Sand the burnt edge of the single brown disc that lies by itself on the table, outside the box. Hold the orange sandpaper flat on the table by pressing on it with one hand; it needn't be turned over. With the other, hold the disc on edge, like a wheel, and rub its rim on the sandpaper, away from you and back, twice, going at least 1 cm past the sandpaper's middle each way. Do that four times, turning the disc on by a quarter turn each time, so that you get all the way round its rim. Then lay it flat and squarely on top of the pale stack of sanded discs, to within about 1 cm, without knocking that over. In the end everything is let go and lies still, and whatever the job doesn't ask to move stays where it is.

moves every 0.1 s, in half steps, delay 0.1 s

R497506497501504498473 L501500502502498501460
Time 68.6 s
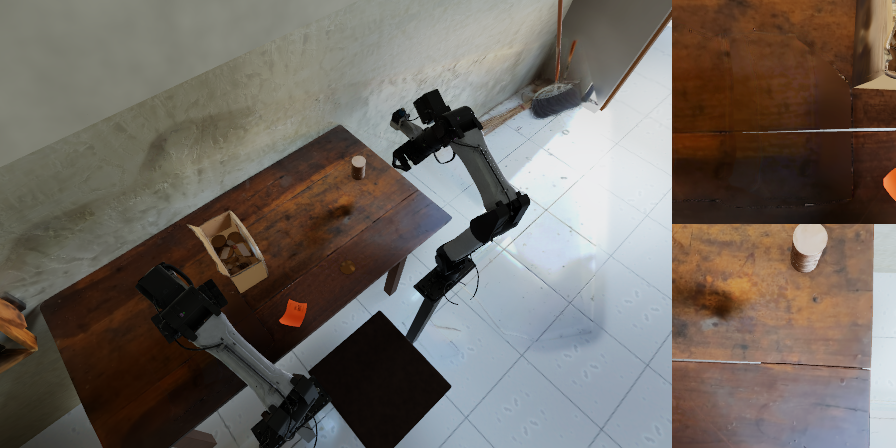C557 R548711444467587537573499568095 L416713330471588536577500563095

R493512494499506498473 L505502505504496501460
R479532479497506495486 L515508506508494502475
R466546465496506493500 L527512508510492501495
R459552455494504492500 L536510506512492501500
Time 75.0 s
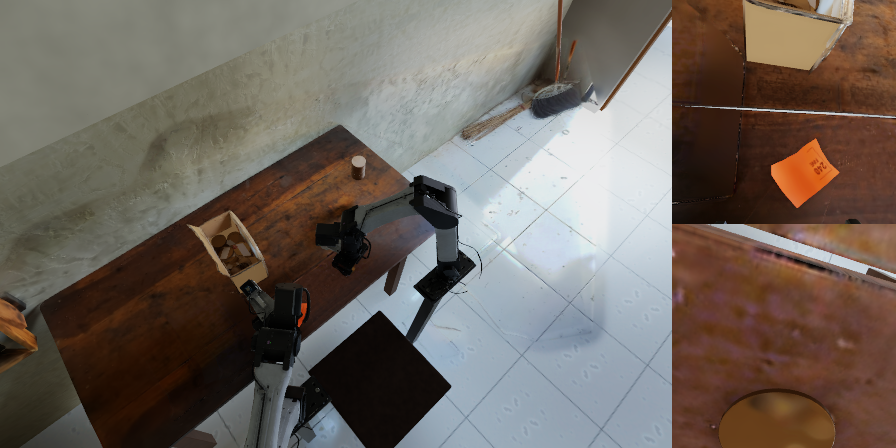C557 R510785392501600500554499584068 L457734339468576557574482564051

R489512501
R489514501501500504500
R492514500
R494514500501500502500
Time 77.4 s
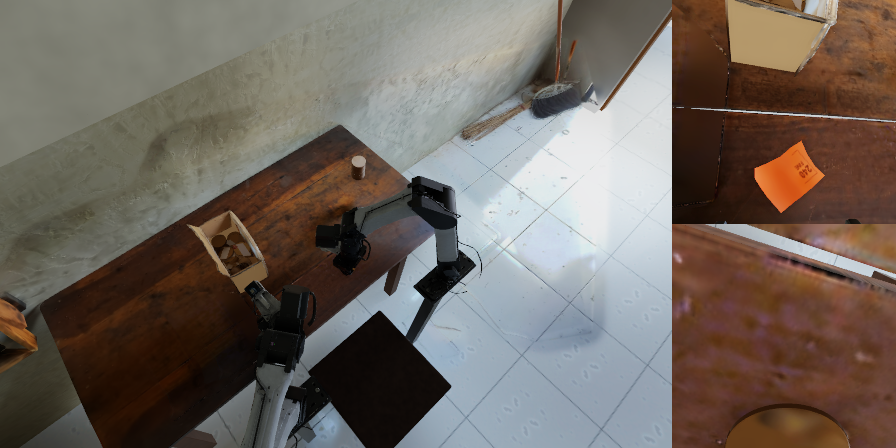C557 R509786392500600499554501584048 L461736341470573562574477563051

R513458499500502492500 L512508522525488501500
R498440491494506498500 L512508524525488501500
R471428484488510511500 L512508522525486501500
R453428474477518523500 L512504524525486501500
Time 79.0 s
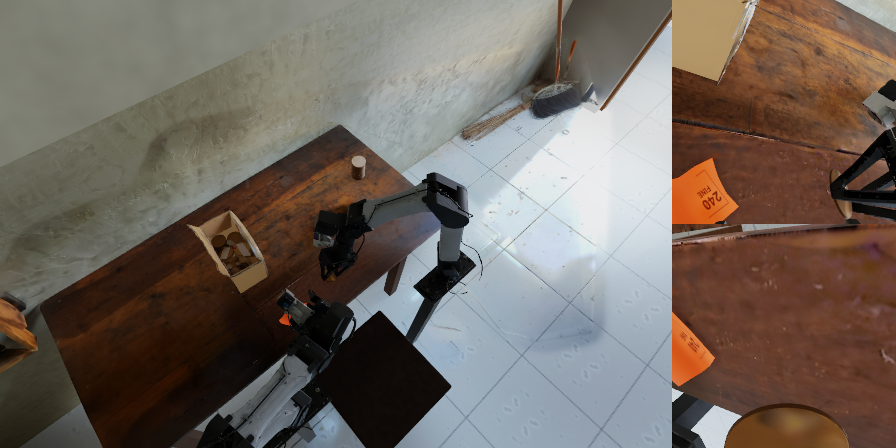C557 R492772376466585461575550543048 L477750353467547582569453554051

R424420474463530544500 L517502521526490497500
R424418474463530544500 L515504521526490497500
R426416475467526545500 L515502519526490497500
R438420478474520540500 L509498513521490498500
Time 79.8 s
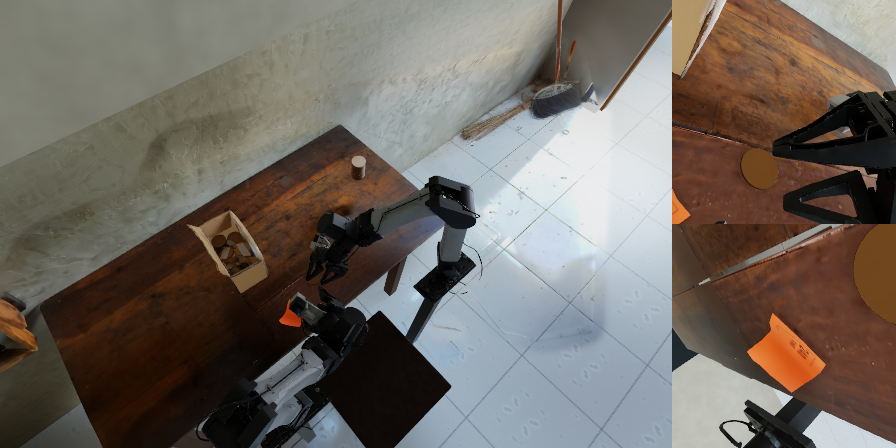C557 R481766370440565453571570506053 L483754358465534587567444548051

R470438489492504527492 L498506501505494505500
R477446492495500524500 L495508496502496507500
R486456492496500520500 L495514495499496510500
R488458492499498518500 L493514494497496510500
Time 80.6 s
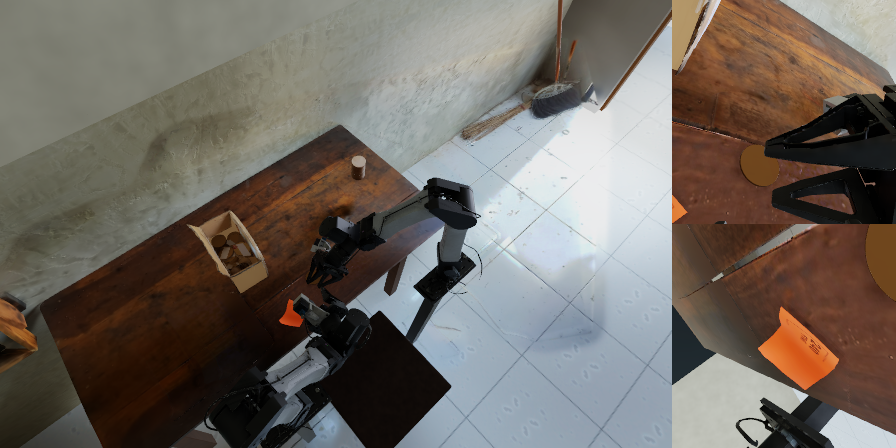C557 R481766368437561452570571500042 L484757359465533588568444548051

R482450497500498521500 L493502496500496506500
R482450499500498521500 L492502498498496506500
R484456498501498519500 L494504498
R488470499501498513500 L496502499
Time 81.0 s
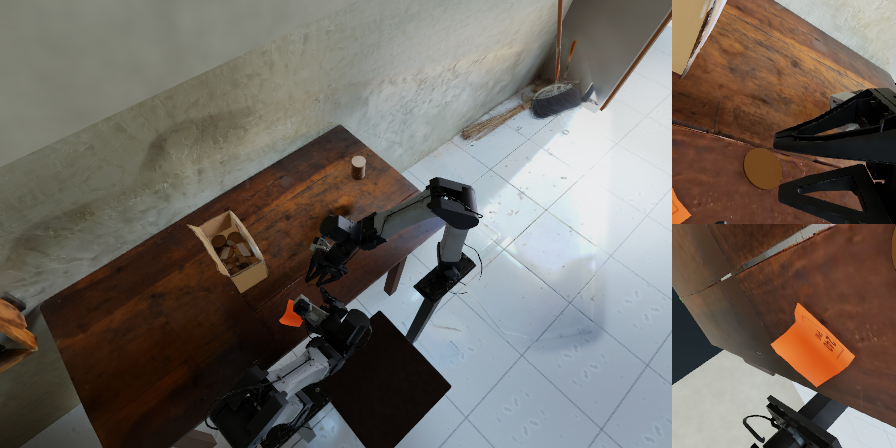C557 R479763368434558452567575500042 L484757358463532587568445549051

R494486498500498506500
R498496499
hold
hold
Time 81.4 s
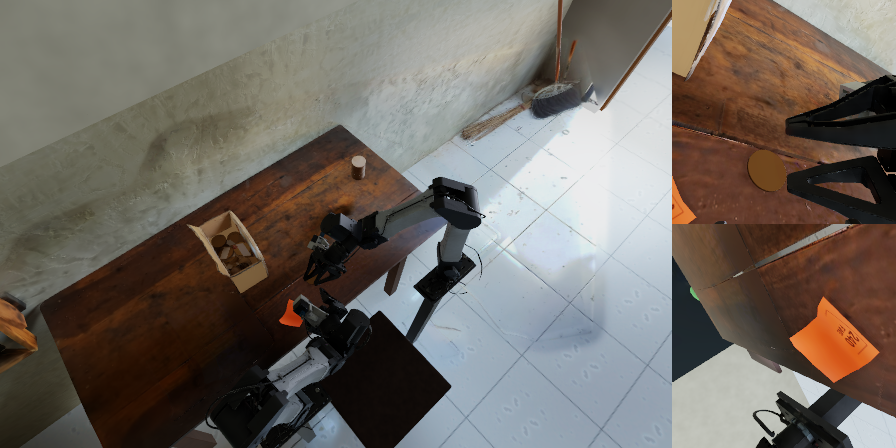C557 R479760368432556452564577500042 L483757358462532587568446550051

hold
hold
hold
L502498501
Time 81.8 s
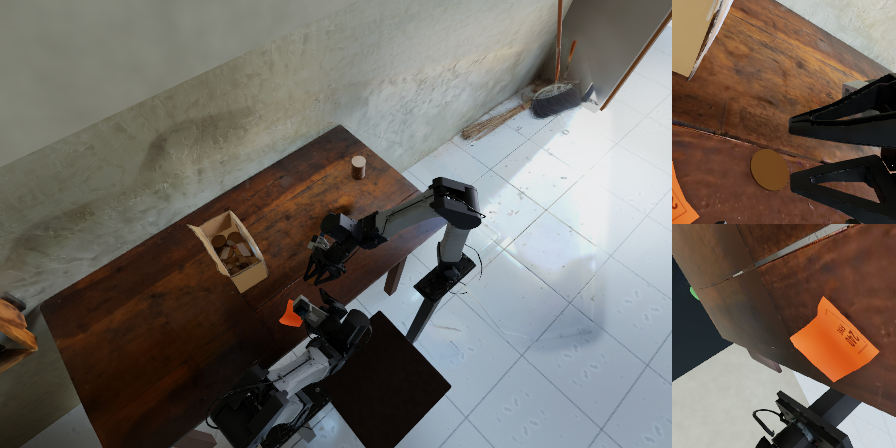C557 R479760368433556452564577500042 L483758358462532587569447550051

R508508502506494493526 L502496501
R516518502512490489526 L501496502
R523526508520484481514 L501496502
R530534513524480474500 L503496503
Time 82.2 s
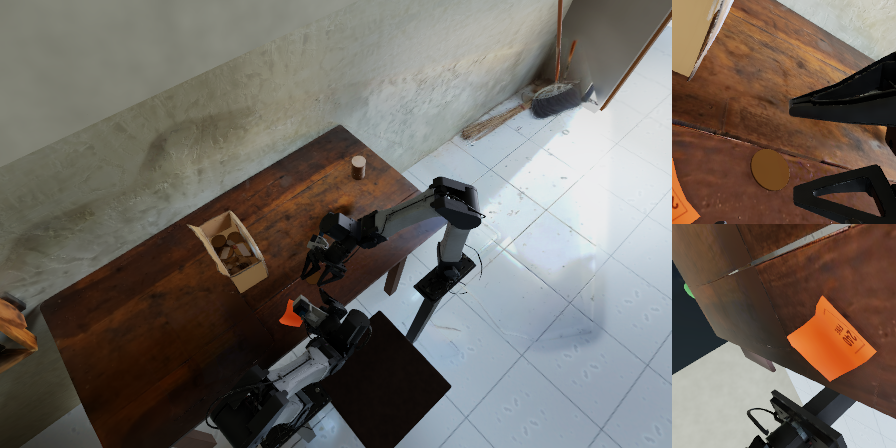C557 R479760368434558451564577505068 L483758358462532587569447550051

R528536518532476467500 L504496501
R531544523536474462500 L504498501
R531550530539474459500
R535554531539474457500
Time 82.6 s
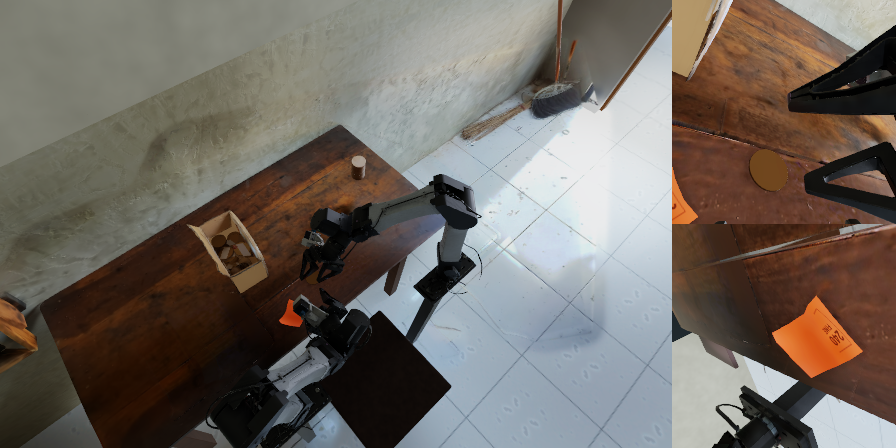C557 R479758369444568452567571523068 L483757358462532587568447550051

R536552533541474458500
R536550533541474458500
R538550534541474459500
R536548533541474459500
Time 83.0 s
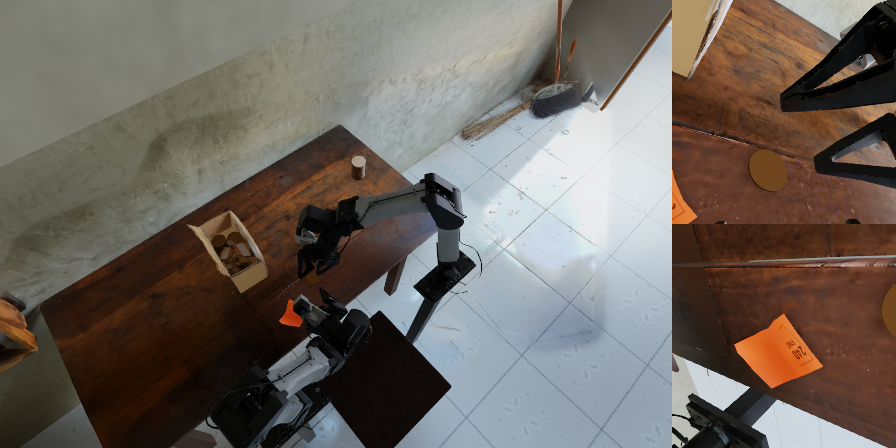C557 R478760373458582460569557544068 L483757358462532587568447550051

R537550531543472458500
R534550533543472458500
R534556535542472460500
R537562539542474460500
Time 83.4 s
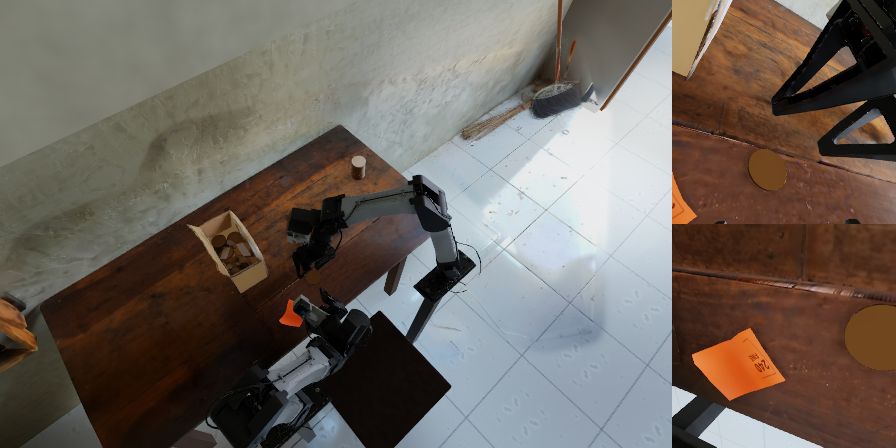C557 R477762376472592471567540562068 L483757358462532587568446550051

R536566541543474458500
R533564538541476459500
R533552532533482466500
R534546526530484469500
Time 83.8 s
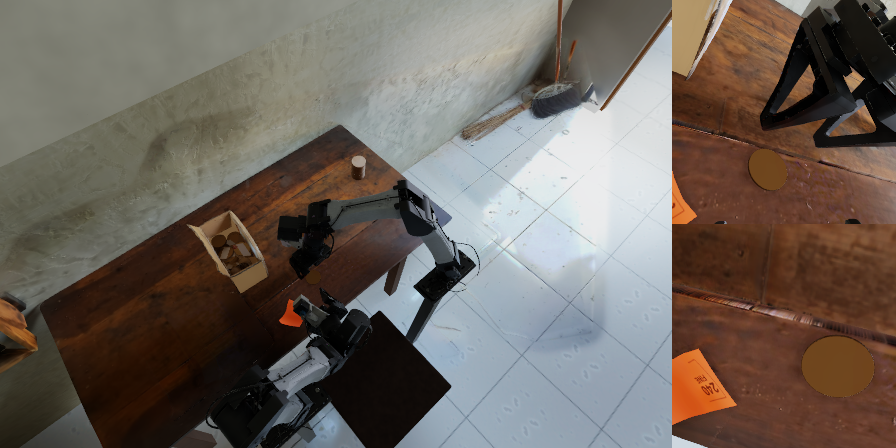C557 R477768380485598485562521576068 L483757358462532587568447550051

R533542524525488472500
R527542522524488474500
R526542520520490474500
R523540515517494476500
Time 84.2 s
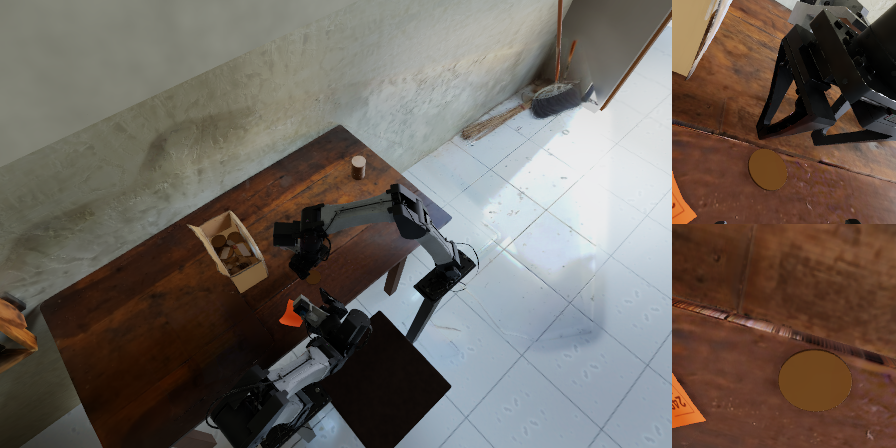C557 R477770382490599494557511582068 L483757358462532587568447550051

R520536510512496479500
R521532508510498480500
R523530508509500482500
R526528510509500482500
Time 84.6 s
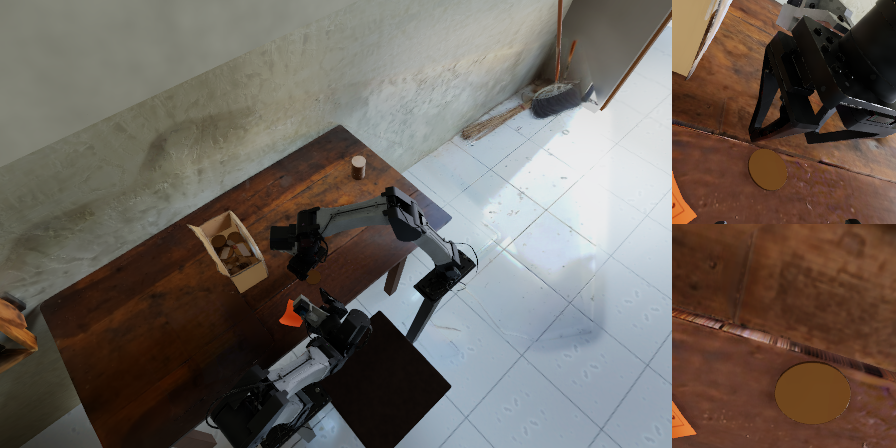C557 R476772382492600497555507583068 L483757358462532587568447550051

R526526510507502483500
R526526510507502483500
R526526510507502483500
R524524509506502485500
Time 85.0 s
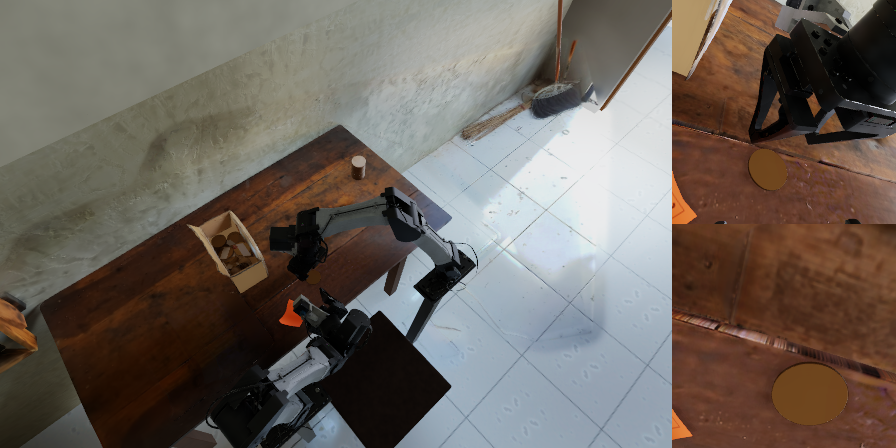C557 R477773382494600498555505584068 L483757358462532587568447550051

R517516505505502489500
R510506503502502494500
R506502502
R502500501
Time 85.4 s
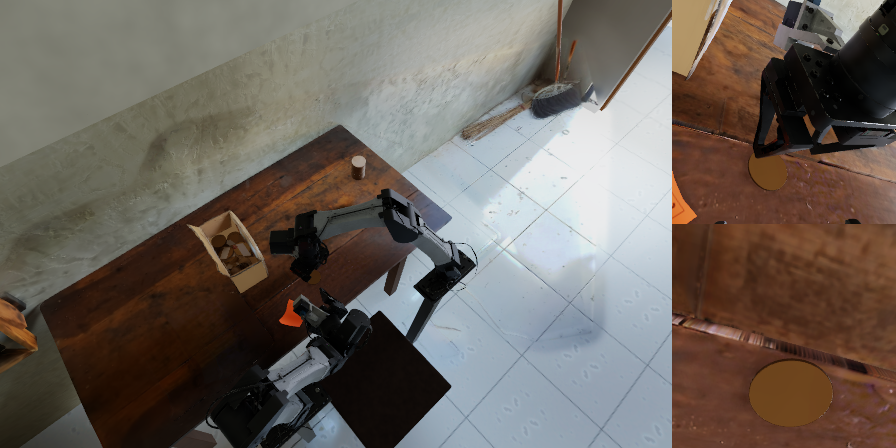C557 R479775383500600500555500584068 L483757358462532587568447550051

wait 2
R496504501
R492508500499500504500
R489522501
R487534503500500506500
R493546504
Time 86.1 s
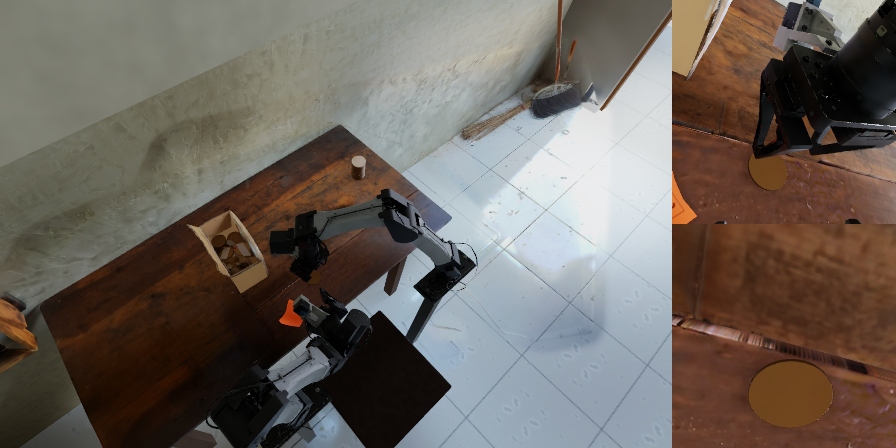C557 R479776383500600500555500584068 L483757358462532587568447550051

R496548505
R495542505
R491528504
R493522504499500502500
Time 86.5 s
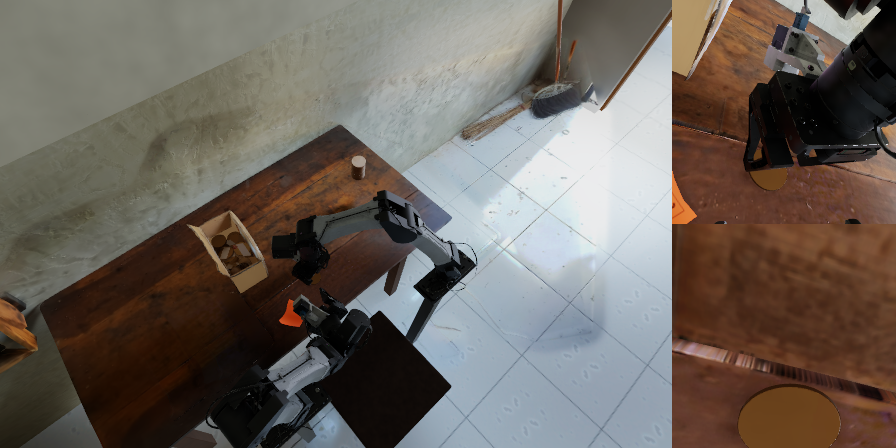C557 R480782383500600500555500583068 L483757358462532587568447550051

R496522505
R499520504
R501522504
R501524504
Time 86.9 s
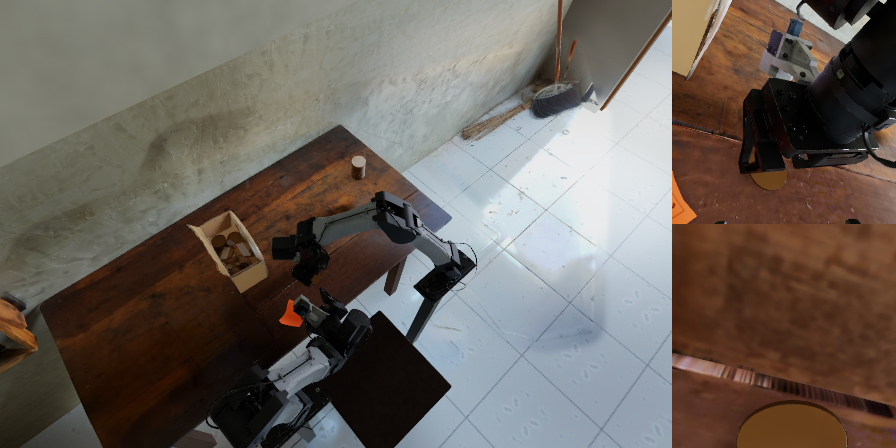C557 R479784383500600500555500583068 L483757358462532587568447550051

R501522504
R501518502500500500500
R501516502
R501514502
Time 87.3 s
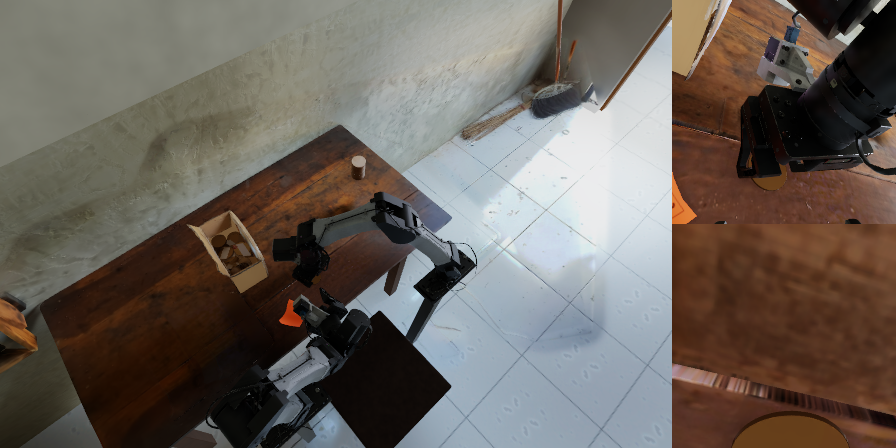C557 R480786383500600500555500583068 L483757358462532587568446550051

R501514502
R501512504
R501512504
R501512504
R501512504
R501512502
R499510502
R500510500
R499510502
R501510502
R501512502
R500510500
R500510500501500498474
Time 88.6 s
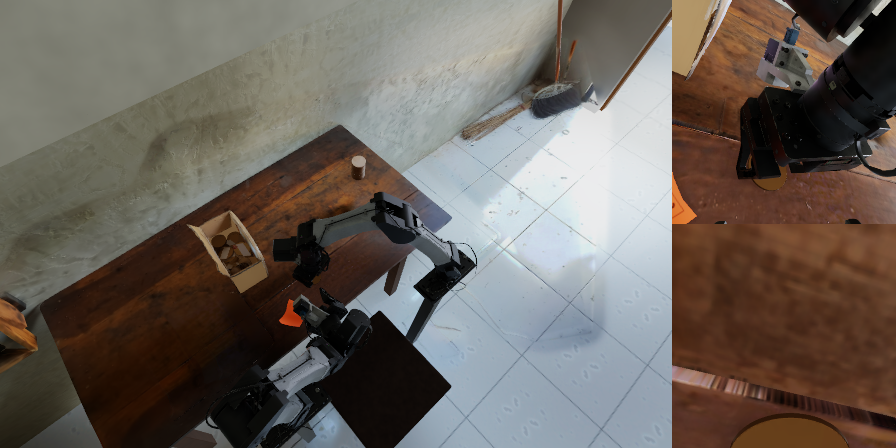C557 R480786383500600500555500583068 L483757358462532587568446550051

R500510500501500498474
R503510503501500498486
R507510504501500496494
R508510502501500496494
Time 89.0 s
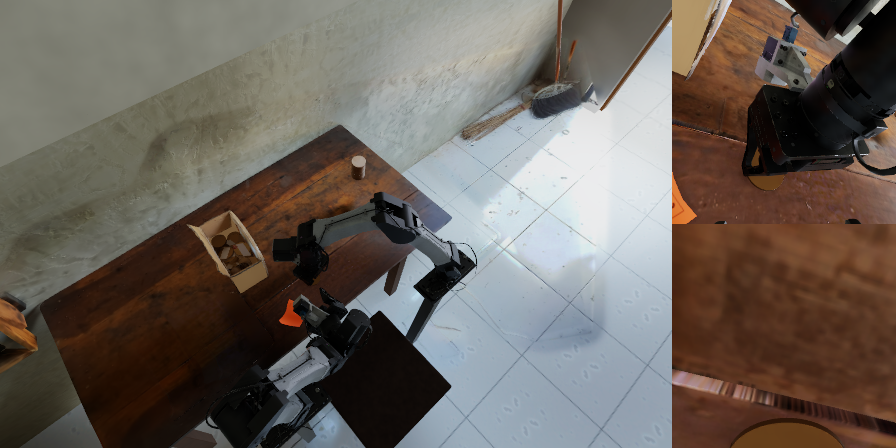C557 R479786383499600500555501583048 L483757358462532587568446550051

R508510502501500496494
R508510502501500496504
R508508502
R508510502
R508510502
R508510502
R508510502
R508510502
R508510502
R508508502
R508510502
R508510502
R508510502
R508510502
R514502502500500494500
R518496503501500490500
R518476501501500490500
R519456499498500491500
R509438490494504498500
R491420481487508509500
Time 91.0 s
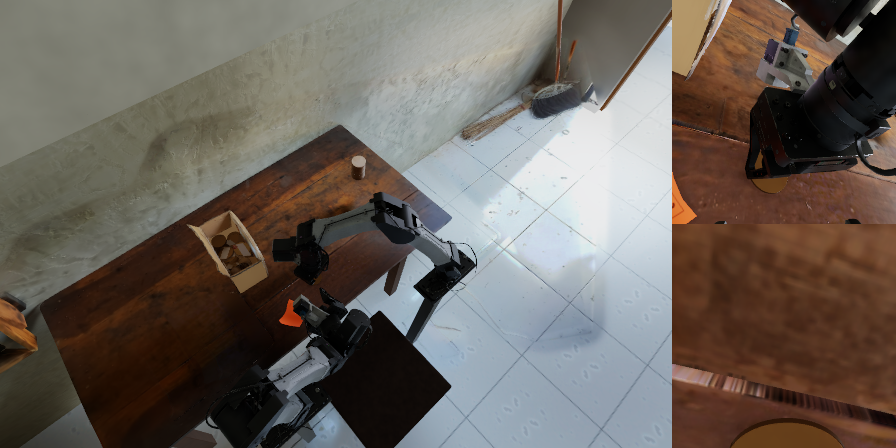C557 R481786383502600500555499583048 L483757358462532587568446550051

R472416473477516523500
R461412468465522534500
R464408467459528541500
R465406469456530544500
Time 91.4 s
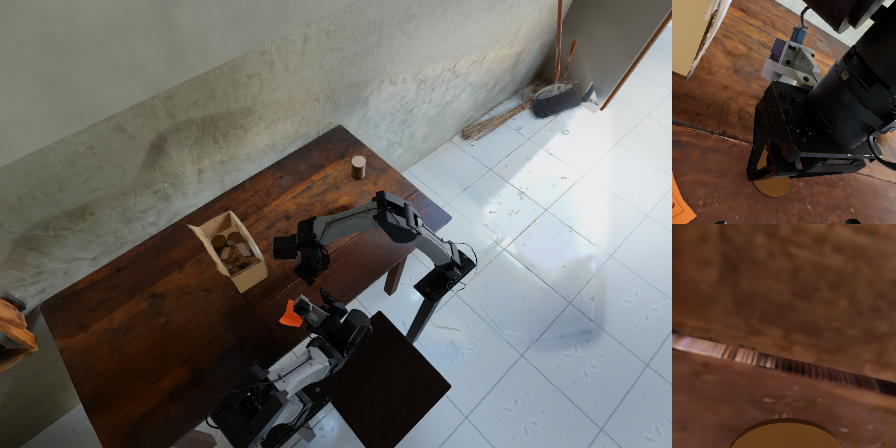C557 R481783381500600493560506579048 L483757358462532587568446550051

R464406467456532544500
R458408463456530544500
R458408463456530546500
R458408465456528546500
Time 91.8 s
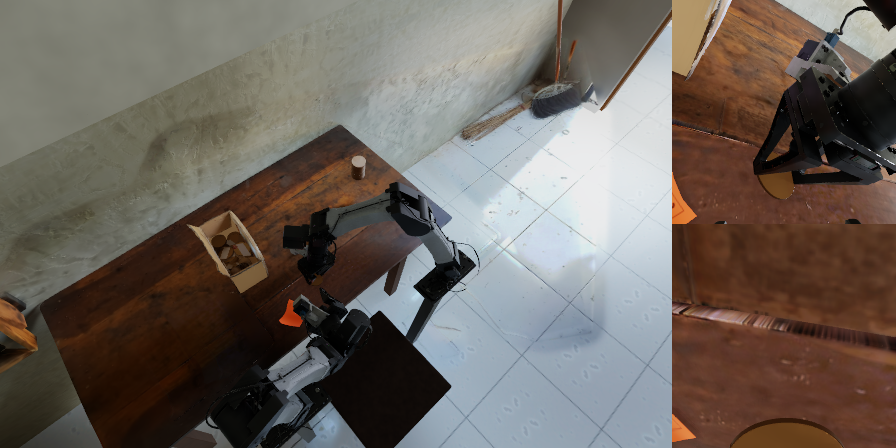C557 R481779378487597478571525566048 L483757358462532587568446550051

R457404467456528546500
R453400468457528548500
R455398467457528548500
R457396469457528548500
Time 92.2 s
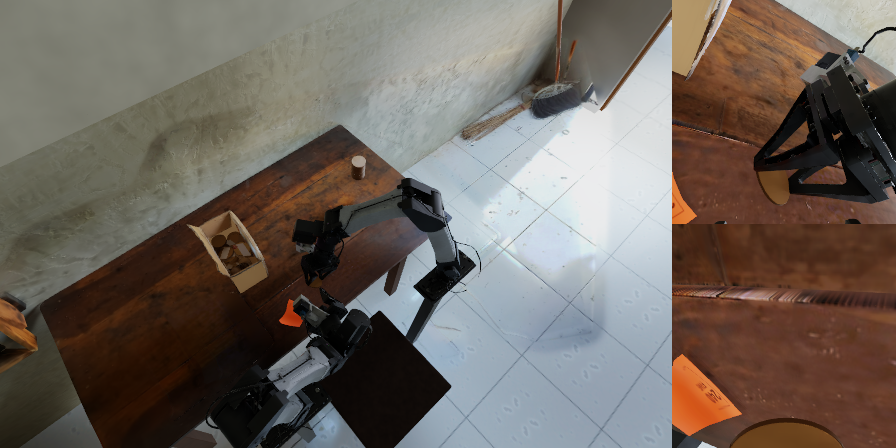C557 R481776375472590466576543549048 L483757358462532587568446550051

R454392470457528550500
R452388472457528550500
R454386472458528553500
R456384473458526553500
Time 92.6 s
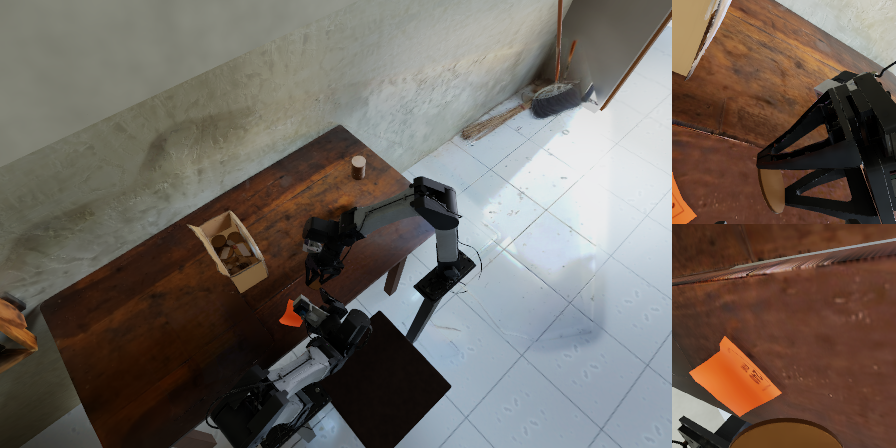C557 R481772371456579458577558527048 L483757358462532587568446550051

R461390475461524549500
R466392474464520546500
R467398478473512542500
R469406483481506536500
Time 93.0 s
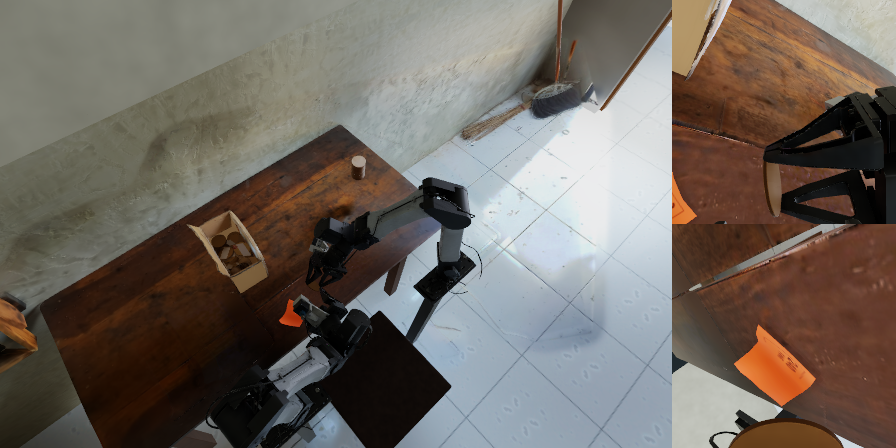C557 R481770370442568455573568506048 L483757358462532587568446550051

R474414482487500532500
R483424481492496527500
R491430481493494525500
R489430480495492526500
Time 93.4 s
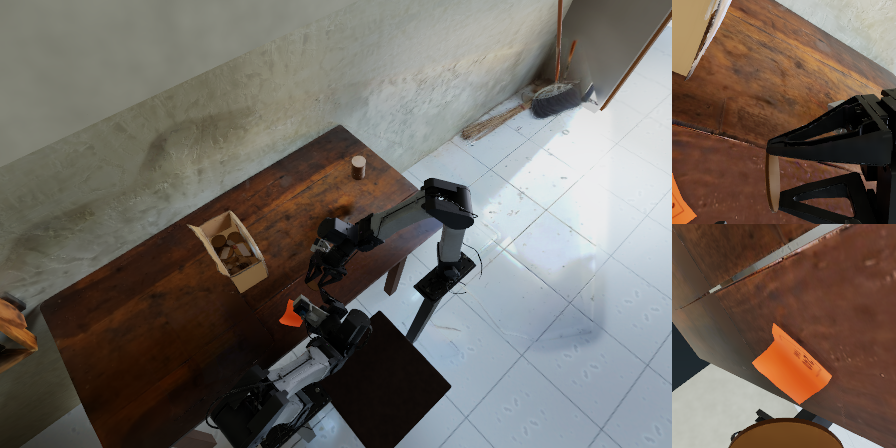C557 R480769369438564455571570500048 L483757358462532587568446550051

R486428484495492526500
R482424484495492526500
R480424484495492526500
R482424484495492526500
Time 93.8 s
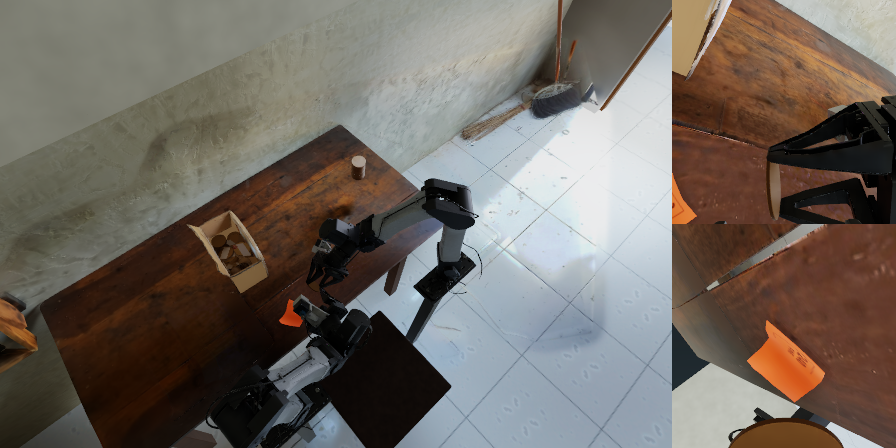C557 R481769369438564455572570500048 L483757358462532587568446550051

R482424484497492526500
R481432486498494522500
R484450489498496516500
R489474495500498508500
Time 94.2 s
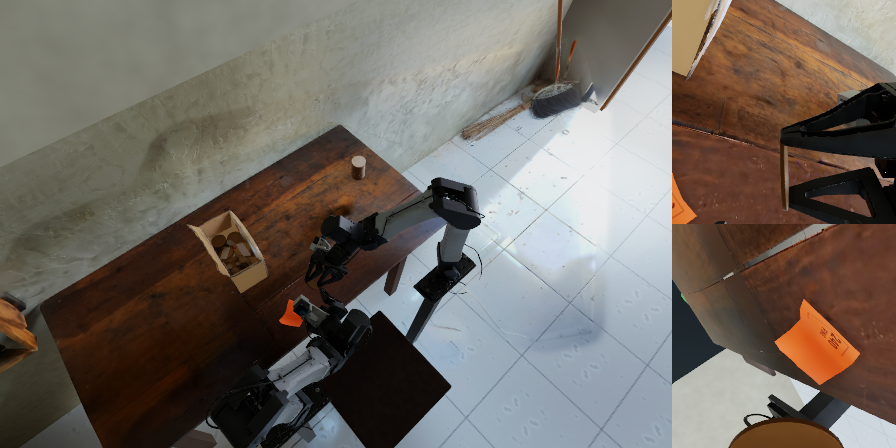C557 R480762367434558452566576501048 L483757358462532587568446550051

R492488500
R496496501
R498496501
hold
